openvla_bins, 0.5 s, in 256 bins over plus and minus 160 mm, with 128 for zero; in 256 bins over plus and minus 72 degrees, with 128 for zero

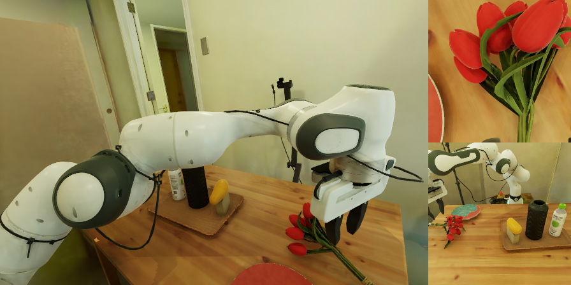R 307 215 462, 10 93 35, 91 -23 36, 56. Camera 502, -13 -95 -28

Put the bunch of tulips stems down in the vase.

123 134 121 145 130 120 179
